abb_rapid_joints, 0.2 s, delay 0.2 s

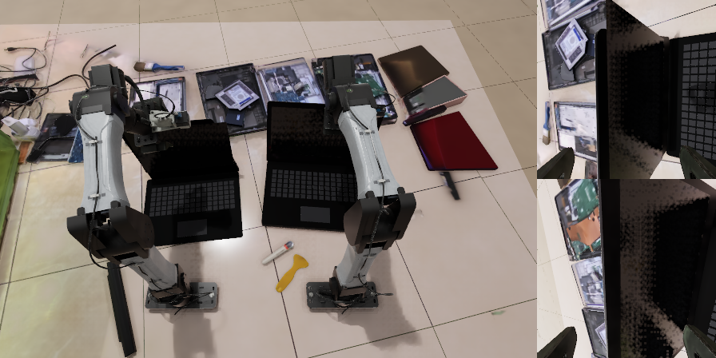R joints 7 104 110 -62 16 99, 455 -218 275, 57 -20 -80, -81 5 -59, 84. L joints 12 100 111 -78 22 96, 390 251 284, 44 -30 -85, -90 -10 -43, 85. Camera -90 -26 904, 47 0 -88, 0 -100 -1
T_ROB_R: MoveAbsJ [7.2,104.2,110.4,-62.2,16.0,99.0], vmax, fine, tool0;
T_ROB_R: g_MoveTo 83.9;
T_ROB_L: MoveAbsJ [12.4,100.1,111.1,-77.8,22.4,95.9], vmax, fine, tool0;
T_ROB_L: g_MoveTo 85.5;

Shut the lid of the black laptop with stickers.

T_ROB_R: MoveAbsJ [4.9,113.1,117.2,-59.2,15.3,97.6], vmax, fine, tool0;
T_ROB_R: g_MoveTo 85.0;
T_ROB_L: g_MoveTo 85.1;
